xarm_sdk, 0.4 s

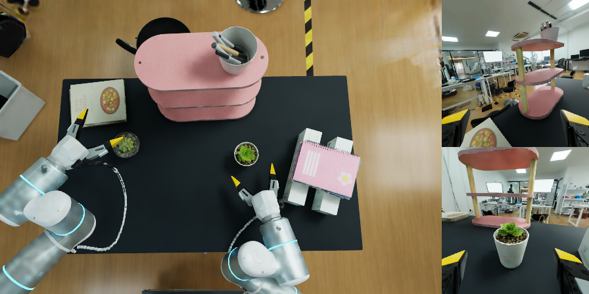R 768 -178 88, 92 31 -26, 32 -95 1, 139. L 907 331 207, 80 -55 -24, -59 -80 -12, 139. Camera 645 -67 1207, 18 0 -98, 2 -100 0
right.set_servo_cartesian([768.4, -177.5, 88.2, 178.5, -75.0, 20.1])
right.set_gripper_position(845)
left.set_servo_cartesian([907.4, 331.0, 206.9, -154.0, -74.3, -61.7])
left.set_gripper_position(844)

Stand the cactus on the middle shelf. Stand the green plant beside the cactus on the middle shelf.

right.set_servo_cartesian([768.4, -177.5, 88.0, 178.8, -74.9, 19.8])
right.set_gripper_position(848)
left.set_servo_cartesian([806.8, 337.6, 75.0, -180.3, -75.1, -36.0])
left.set_gripper_position(849)
